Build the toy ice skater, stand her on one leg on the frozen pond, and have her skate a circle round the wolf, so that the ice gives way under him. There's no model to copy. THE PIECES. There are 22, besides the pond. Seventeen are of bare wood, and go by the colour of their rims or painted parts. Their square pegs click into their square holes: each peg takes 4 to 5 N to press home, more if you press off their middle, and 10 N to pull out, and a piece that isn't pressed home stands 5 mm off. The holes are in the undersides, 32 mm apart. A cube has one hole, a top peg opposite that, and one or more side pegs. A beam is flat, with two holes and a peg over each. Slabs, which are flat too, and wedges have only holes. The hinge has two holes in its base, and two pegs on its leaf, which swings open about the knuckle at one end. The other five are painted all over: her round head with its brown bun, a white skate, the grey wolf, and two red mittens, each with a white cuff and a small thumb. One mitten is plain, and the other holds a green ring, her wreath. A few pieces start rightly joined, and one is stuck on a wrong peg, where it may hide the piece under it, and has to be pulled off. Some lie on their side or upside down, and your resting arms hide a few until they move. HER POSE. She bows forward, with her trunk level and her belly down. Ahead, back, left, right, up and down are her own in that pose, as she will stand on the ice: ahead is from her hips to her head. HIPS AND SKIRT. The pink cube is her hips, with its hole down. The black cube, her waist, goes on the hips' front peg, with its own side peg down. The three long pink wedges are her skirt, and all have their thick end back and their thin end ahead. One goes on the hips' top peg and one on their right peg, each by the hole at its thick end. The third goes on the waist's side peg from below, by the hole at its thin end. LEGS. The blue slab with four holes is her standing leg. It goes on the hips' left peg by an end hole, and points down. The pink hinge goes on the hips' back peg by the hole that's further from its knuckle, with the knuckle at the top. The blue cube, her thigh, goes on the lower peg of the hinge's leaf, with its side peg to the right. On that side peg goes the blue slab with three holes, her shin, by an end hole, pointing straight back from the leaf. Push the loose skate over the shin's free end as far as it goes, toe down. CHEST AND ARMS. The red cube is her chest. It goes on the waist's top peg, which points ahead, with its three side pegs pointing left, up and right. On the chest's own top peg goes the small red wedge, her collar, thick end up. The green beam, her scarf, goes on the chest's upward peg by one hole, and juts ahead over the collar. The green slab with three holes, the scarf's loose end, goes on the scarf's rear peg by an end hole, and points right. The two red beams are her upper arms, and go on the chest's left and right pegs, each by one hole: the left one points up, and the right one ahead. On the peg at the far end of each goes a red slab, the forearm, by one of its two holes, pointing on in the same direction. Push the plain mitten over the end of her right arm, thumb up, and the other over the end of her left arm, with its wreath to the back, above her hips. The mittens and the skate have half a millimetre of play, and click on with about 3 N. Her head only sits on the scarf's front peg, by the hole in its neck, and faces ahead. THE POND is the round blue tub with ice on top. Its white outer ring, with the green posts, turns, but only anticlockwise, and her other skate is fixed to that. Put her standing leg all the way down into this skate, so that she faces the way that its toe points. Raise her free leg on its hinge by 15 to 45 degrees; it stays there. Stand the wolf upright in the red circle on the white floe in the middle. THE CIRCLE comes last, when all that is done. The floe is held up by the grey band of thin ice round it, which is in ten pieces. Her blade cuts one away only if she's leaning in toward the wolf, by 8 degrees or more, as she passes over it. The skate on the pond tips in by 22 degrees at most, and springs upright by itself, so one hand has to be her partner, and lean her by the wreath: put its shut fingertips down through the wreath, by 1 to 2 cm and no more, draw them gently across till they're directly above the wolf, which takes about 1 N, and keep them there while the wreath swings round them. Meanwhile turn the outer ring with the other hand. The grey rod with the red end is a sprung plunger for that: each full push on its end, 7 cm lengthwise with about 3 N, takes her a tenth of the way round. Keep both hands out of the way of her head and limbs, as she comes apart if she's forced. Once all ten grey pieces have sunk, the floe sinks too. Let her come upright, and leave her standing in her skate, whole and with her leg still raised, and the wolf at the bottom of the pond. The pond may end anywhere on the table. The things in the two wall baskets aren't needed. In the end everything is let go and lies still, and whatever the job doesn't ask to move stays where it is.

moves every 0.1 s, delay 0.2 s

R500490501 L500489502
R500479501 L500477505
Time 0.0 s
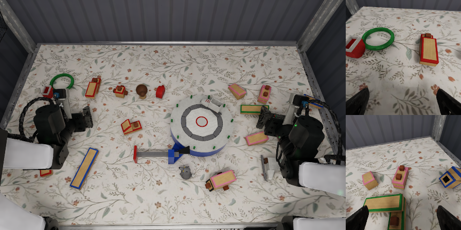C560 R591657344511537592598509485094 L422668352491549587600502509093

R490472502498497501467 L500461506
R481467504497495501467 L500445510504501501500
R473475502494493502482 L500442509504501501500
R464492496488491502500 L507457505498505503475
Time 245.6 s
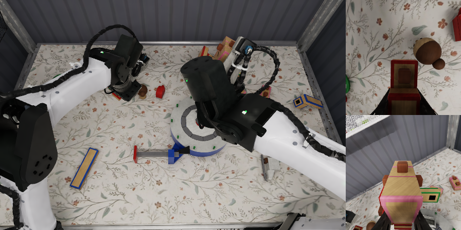C560 R535606346523533591588533466031 L469656361490590542573536442031

R500500503496499502490 L510476465504519522490
R499500506493497504490 L508477465504518523490
R498500505494497504490 L499480475504512518490
R494500507491494508490 L496481477504511517490
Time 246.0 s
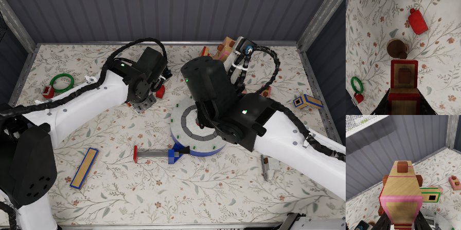C560 R537606347524535591588532464031 L480651351486586549552548429031

R491504506488492510490 L494482477504510516490
R490505507486491511490 L493482476504510516490
R489506505489493509490 L492483481504508513490
R487511503489493507490 L492484483503507511490
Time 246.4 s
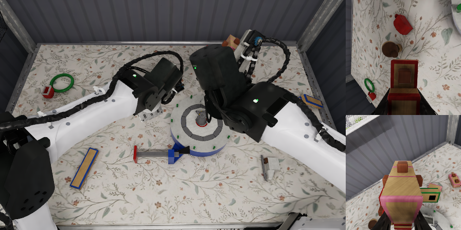C560 R538604348519542589585537464031 L484648346482583554536556426031

R487514502488493506490 L489485485503505511490
R488511503489493506490 L488486486503505511490
R490507503491494507490 L488487486503504510490
R489506502492495507490 L490487485503505509490
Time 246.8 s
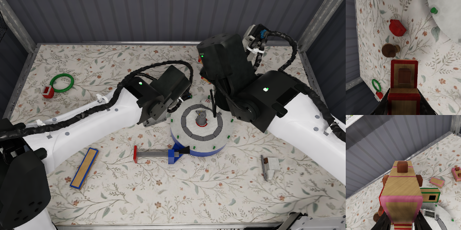C560 R538605349514550585584539463031 L486646342482580557527560424031

R489506502492495507490 L489487486503504509490
R489505502492495506490 L488487487503504509490
R489506502493495506490 L488487489503503508490
R489506502494495504490 L486488490503502507490
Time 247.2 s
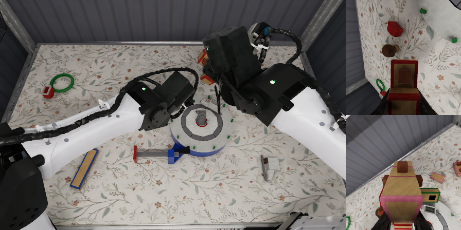C560 R538605349510555583583541463031 L488645340482579559520562424031

R488506502495496503490 L485489492502500506490
R489504503497496503490 L484490494502500506490
R489503504498497503490 L485491494502499505490
R489503504498497503490 L485490495502499505490
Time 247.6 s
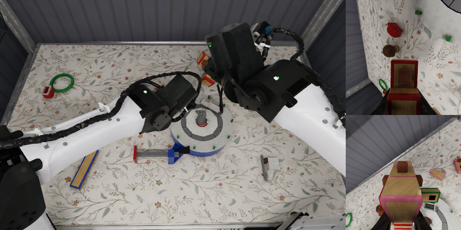C560 R538606348508558581583542462031 L488645339482578560518562424031

R490503504498497503490 L485491495502499505490
R490503504498497503490 L485491494502499505490
R490503504498497502490 L486491495502499505490
R490502504498497502490 L486491494502499505490
R490502504498497502490 L486491494502499504490
R490502504498497502490 L486491494502499504490
R490502504498497502490 L486491495502499504490
R490502504498497503490 L486491495502499504490
R491502503498497502490 L486491495502499504490
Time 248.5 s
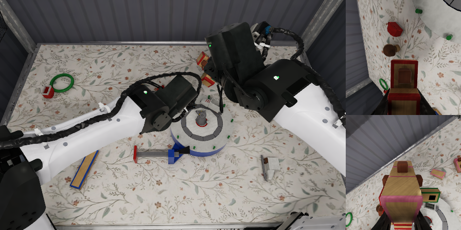C560 R538606348507558581583542462031 L488644339481578560517563424031

R494502501 L486491495502499504490
R496501501 L486491495502499504490
R497501501 L487492495501500504490
R497500501 L490494497501500503490
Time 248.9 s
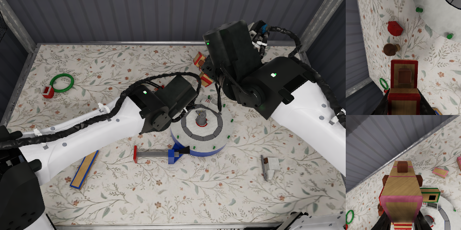C560 R536607349506559580583542463031 L487644338480577561517564425031

R497500501 L494498498
R498500501 L496502499
R498501501 L497502499
R498501501 L498502499
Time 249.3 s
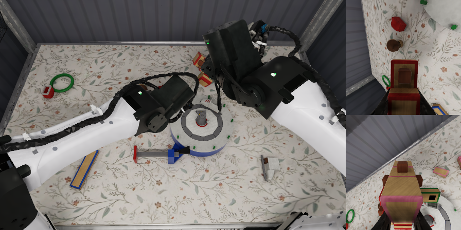C560 R536606349505559580583542464031 L485642337479576562516565426031

R498501501 L498501499
R498501501 L498502499
R498501501 L498502499
R499500499494499506490 L504496489501506506490
R501499497488498512490 L511491479503512511490
R503497492483498517490 L515486470505517515490
R503500486480497519490 L516483467507518517490
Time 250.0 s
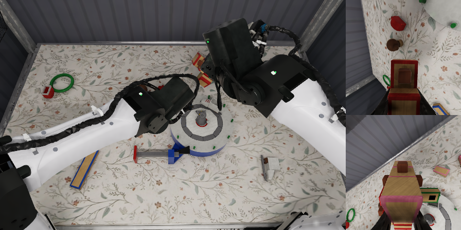C560 R536606350502562578581545462031 L487641335479574563510566426031

R500503478477496519490 L511482469508518518490
R498506474475496519490 L509482471509517519490
R495508472475496520490 L507482471509517520490
R493509470475497521490 L507482471510517520490
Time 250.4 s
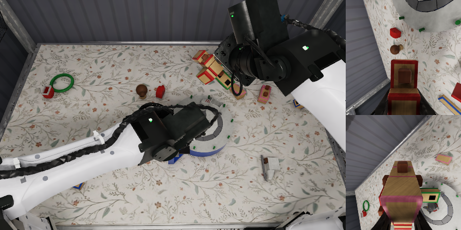C560 R539602348489573567571553454031 L493635323484567573484571431031

R488514469474498521490 L505481471511517520490
R484517470474498521490 L505481472511516519490
R478523472475499522490 L506480475512516519490
R476527474475500522490 L509479478513516519490
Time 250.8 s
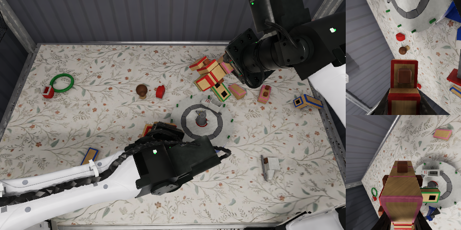C560 R538603342474582552560556442031 L498630312490557582459573445031

R475529474474501522490 L511480481514516520490
R475531474473501521490 L515479484515515519490
R475528475473502521490 L518477485515515519490
R475527475473502521490 L520476486516514518490
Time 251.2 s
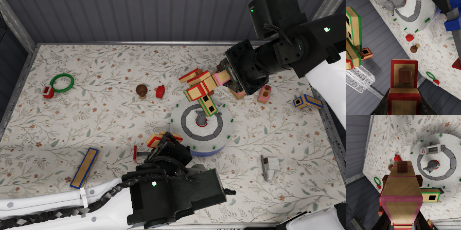C560 R533610336459584536547553430031 L502624304498545589438569463031

R475524475473502521490 L517476495515513517490
R476521475473503521490 L514477505515511516490
R477518475473503521490 L507481518511507511490
R478516475474502520490 L503485525508503506490
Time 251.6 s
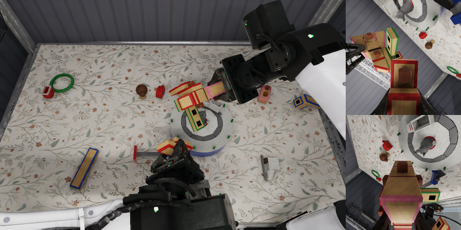C560 R529617331447582520535543417031 L508618300507534594422561484031

R482511479479501517490 L502489523506501502490
R483509479478501517490 L504493514504501500490
R484508478478501516490 L506496505
R485508478478501515490 L505497503
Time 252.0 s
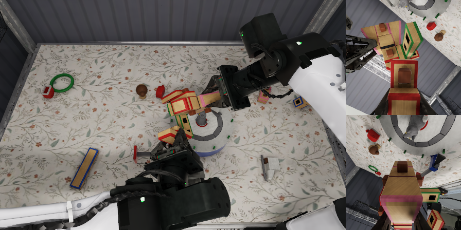C560 R525620328437577509526532409031 L507615306507528596418556490031

R486508478479500514490 L503499502
R488506478480500514490 L502499502
R489505478480500514490 L502500502
R490504479481500513490 L502500502
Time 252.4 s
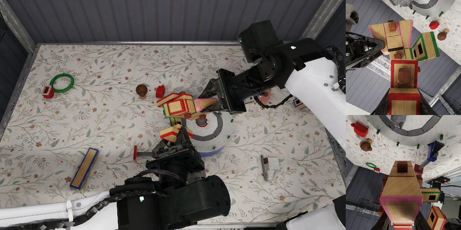C560 R522622325430571502520522404031 L508615306508527596418556491031

R490503480482500512490 L502500502
R490502480482499512490 L502500502
R491502481484499511490 L502500502
R493501483487498509490 L502500502
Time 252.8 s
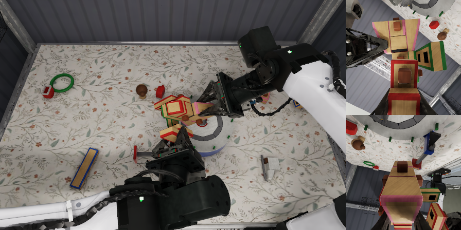C560 R521623323425566497516514402031 L508614306508527596418556491031

R494501484489498508490 L501500502
R495501485490498507490
R495501485490497507490
R496501485490497506490
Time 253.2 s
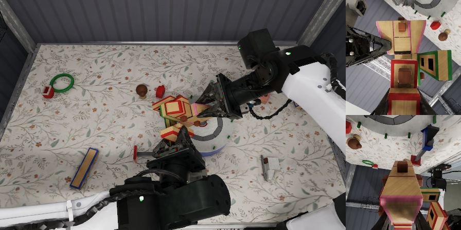C560 R520623323423564496515511402031 L508614306508527596419558491031

R496501484490497506490
R496501484490497506490
R496501484491497506490
R496501484491497506490
R496501484490497506490
R496501484490497506490
R496501484491497506490
R496501484491497506490
R496501484490497506490
R496501484490497506490
R496501484491497506490
R496501484491497506490
R496501484491497506490
R496501484490497506490
R496501484491497506490
R496500486491497505490
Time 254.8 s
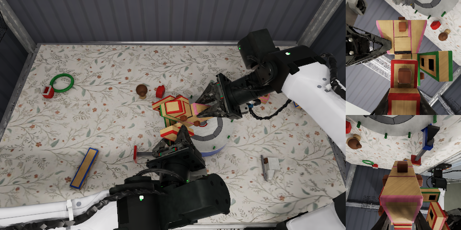C560 R520623322423563495515510402031 L508614307508526596419558491031

R496500487492498505490
R496500487492498505490
R497500487492498505490
R497500487493498505490
R496499488493498505490
R496499488493498505490
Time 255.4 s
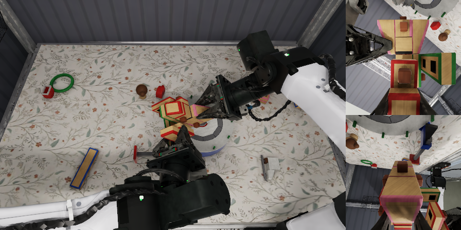C560 R520623322422563494515509402031 L508614306508527596419558491031

R496498489494498505490
R496498489494498505490
R496498489494498505490
R496498488494498505490
R496498488494498505490
R497497490494498504490
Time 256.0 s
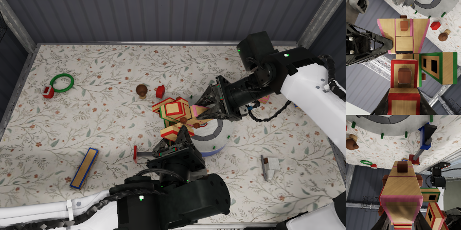C560 R520624321422562493515508401031 L508614306508527596419558491031

R497496491495498504490
R497496491496498504490
R497496491496498504490
R497496491495498504490
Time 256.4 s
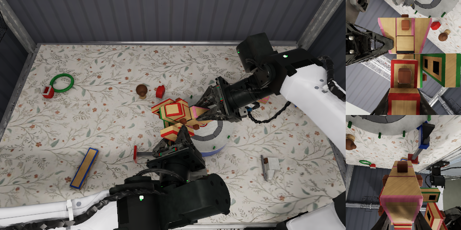C560 R520624321422562492515507401031 L508614306508527596419558491031

R497496491495498504490
R497497492496498503490
R498497492496498503490
R498497492496498503490
R498497492496498503490
R498497492496498503490
R498497492496498503490
R498497492496498503490
R498498494497499502490
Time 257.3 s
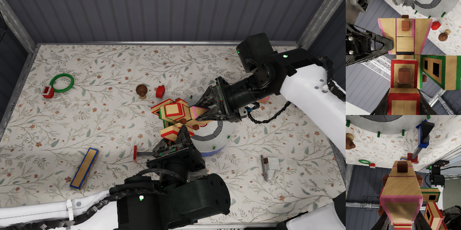C560 R520624320421561491515506401031 L508614306508527596419558491031

R499499496
R499500498
R499500498
R499500498 L500501502
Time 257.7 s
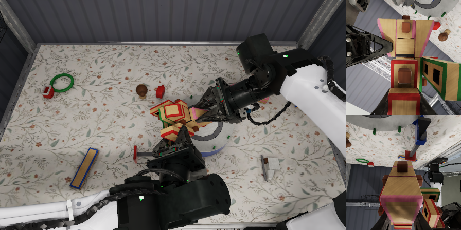C560 R519623319420560490516504401031 L508614307508527596419558491031

R499500498 L499501503500499500490
R499500498 L499501505
R499500498 L500501505499499499490
R500500498 L501501505
L501502505
L502501504
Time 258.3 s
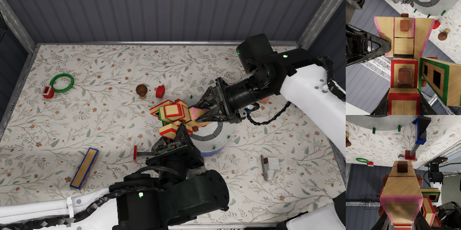C560 R519623319420559490516504401031 L507614308507527596419558489031

L503501502
L503501500
L503501500
L502502500
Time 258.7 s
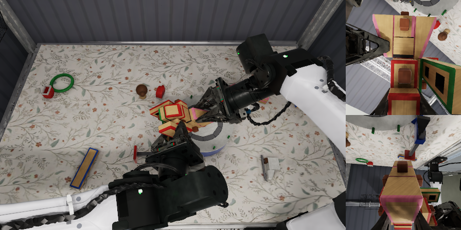C560 R519623319420559489516504401031 L507614309507527596420559489031

L502501500
L502502500
L502501500
L502501500
L502501500
L502501500
L502501500
L502501500
L502501500
L502501500
L502501500
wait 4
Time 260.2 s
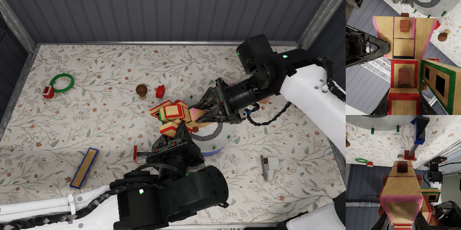C560 R519623319420559489516503401031 L508615309507528596419558489031

hold
L501499499499499499490
L501498498498499500490
L501498498
L501495498
L500494498
L500494499
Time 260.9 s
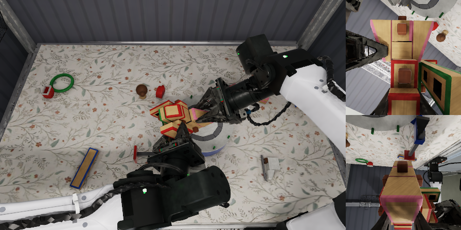C560 R519623319420559489516503401031 L508616309506529596419557488031

L500494499
L501494499
L501494499
L501493499
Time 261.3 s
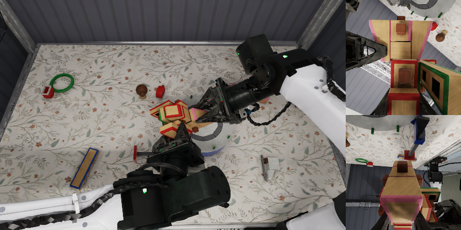C560 R519623319420559489516503401031 L508616309506529595418556488031

L501493499
L501493499
L501493499
L501493499
L501494499
L501493499
L501495499
L500496499
L500496499
L500496499
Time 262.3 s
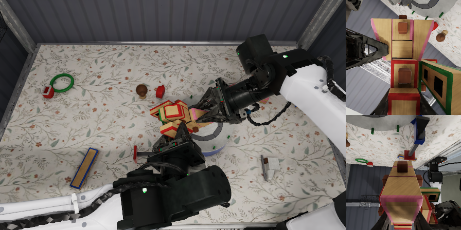C560 R519623319420559489516503401031 L508616309506529595419557487031

L500496499
L500496499
L500496499
L500496500
L500497500
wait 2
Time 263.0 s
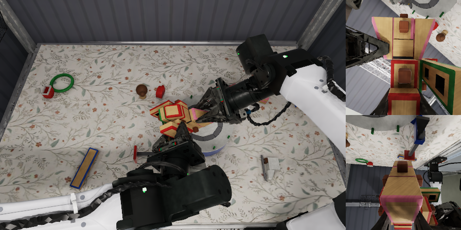C560 R519623319420559489516503401031 L508615309506529595419558487031

hold
hold
L500499499
hold
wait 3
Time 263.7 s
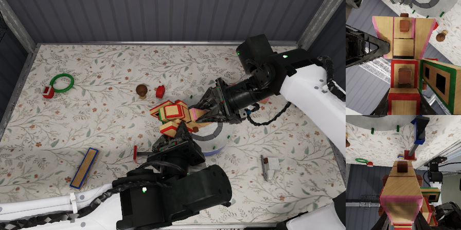C560 R519623319420559489516503401031 L508615309506530595420558487031

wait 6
L499499502
L499499504
L499499505
L499499506
L500499505
L499499505
L500500503
L500500503
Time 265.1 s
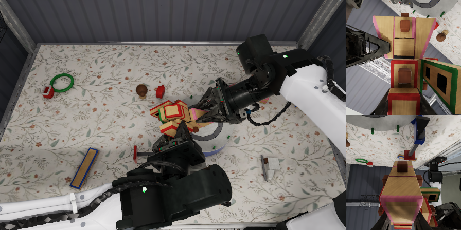C560 R519623319420559489516503401031 L508615309506529595419558487031

L500500503
L500500503
L500500503
L500500503
L500501502
L499501502
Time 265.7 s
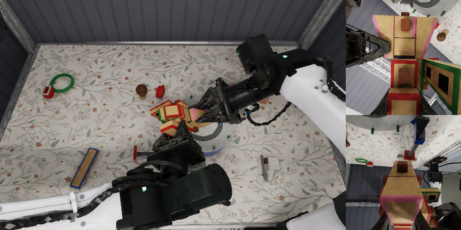C560 R519623319420559489516503401031 L508614310506529596419558487031

L499501501
L498501501
L498501501
L498502501
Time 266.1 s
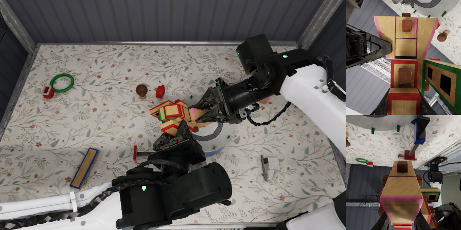C560 R519623319420559489516504401031 L508614310506529595419558488031

L498501501
L498501501
L498501501
L498501501
L498501501
L498501501
L498502501
L498501500
L498501500
L498501500
L497501500
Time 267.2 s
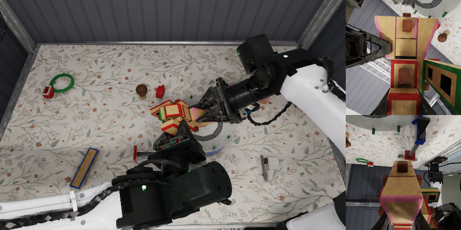C560 R519623319420559490516504401031 L509614310507529595420558488031

L497501500
L497501500
L497501500
L497501500
L497501500
L498500500
L498499500
L498499500
L498499500
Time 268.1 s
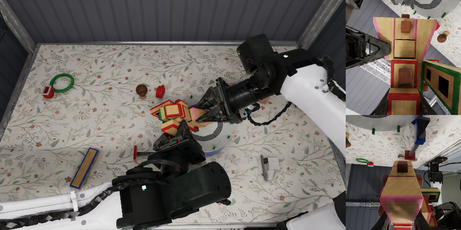C560 R520623319420559489516503401031 L508615310507530595420558488031

R501503495498499499490 L493495502503497500490
R502505490495499498490 L489491504505494500490
R503507489495499497490 L486489505506493501490
R505509490495499496490 L484486506506492501490
R504509490495499496490 L487485506506492499490
R503509489495498496490 L490483505506493496490
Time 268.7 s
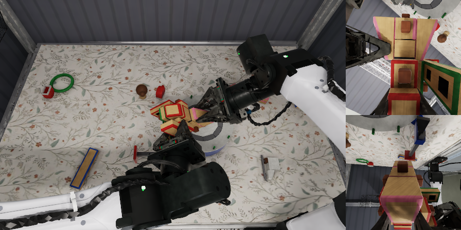C560 R520623319420559489515503401031 L508615310507529595420558488031

R503509489495499496490 L487485506506492499490
R504508490495499496490 L485487506506492501490
R503505490495499497490 L484491506505492503490
R502502490496499499490 L484495505504493505490
R503505490495499497490 L484490506505492503490
R504508490495499496490 L485486506506492501490
R502505491496499497490 L488489505505493501490
R501503492497498499490 L491492504504495501490
R500501493497498500490 L493494503503496501490
R499499493 L495496502502497501490
R499499493498498500490 L495496502502497501490
R499499496499499501490 L496497502
R499499499500499501490 L497498502501499501490
R499499501501500501490 L498499502
L498499502
L498499502
L498499502
L498499502
L498499502
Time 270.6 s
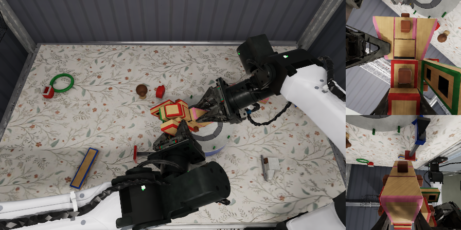C560 R520623319420559490515504401031 L508615310507529595419558488031

L498499501
L498499501
L498499501
L498498501
L498498501
L498498501
L498498501
L498498501
L498498501
L499498501
L499498501
L498498501
L498498501
L499498501
L499498501
L499498501
L499498501
L498498501
L499498501
L499498501
R501502495498499499490 L494494503502497499490
R502505490495498497490 L489490506504494499490
R504507490495499496490 L487488506505493499490
R505509489494499495490 L485485507506492499490
R504509488494498495490 L488484507506492497490
R503509488494498495490 L491482506506493495490
R504509488494498495490 L488484507506493497490
R505509489494499495490 L485486507506492499490
R504506489494499496490 L484490507505492502490
R503503489495499498490 L484494507504493504490
R504506489495499496490 L485489507505492501490
R505509489494499495490 L485485507506492499490
R503506490495498497490 L488489506505494499490
R502504491496498498490 L491492505504495499490
R500502492496498499490 L493494504503496500490
R499500492497498500490 L495496503502497499490
R499500492497498500490 L495496503502497499490
R500500496498499500490 L496497503501498499490
R500500499500499500490 L497498504
R500500500 L498498504500499499490
L498498504
L498498503
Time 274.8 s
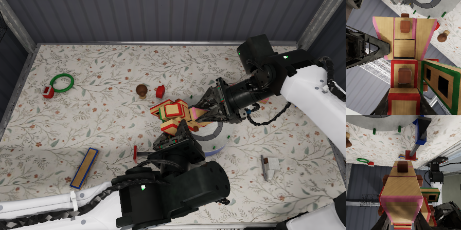C560 R519623320420559490515504401031 L508615310507529595419558488031

L498499503
L499499503
L498499503
L498498503
L498498503
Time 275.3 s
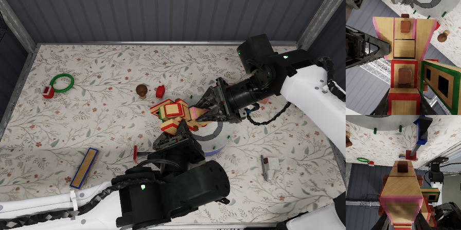C560 R519623320420559490515505401031 L508615310507529595419558488031

L498498503
L498499503
L498499503
R499502499 L498499503
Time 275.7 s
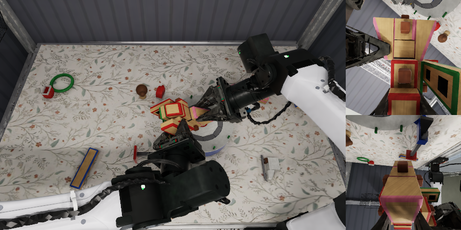C560 R520623320420559491516506401031 L508615310507529595420558488031

R499502499 L498499503
R499502499 L498499501
R499503499 L499498499501499501490
R499503499 L499498497
R499503499 L500498496502499501490
R499503499 L500498494
R499503500 L500498494
R498503501 L499498493
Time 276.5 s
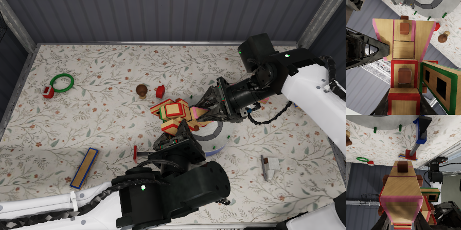C560 R520622319420559490516504401031 L509615310508529595419558489031

R498503503 L499498493
R498503504 L500498492
R498503505 L500498492
R498503506 L501498493
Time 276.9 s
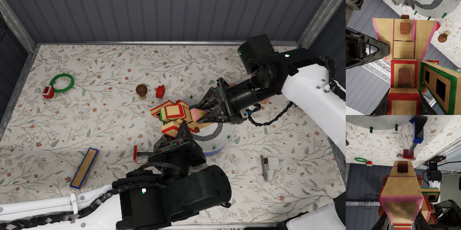C560 R520622318420558488517503401031 L509615309507528596420558489031

R498503507503501499490 L501498495
R498503507503501499490 L502497495
R498503507 L503497496
R498503506 L503497496
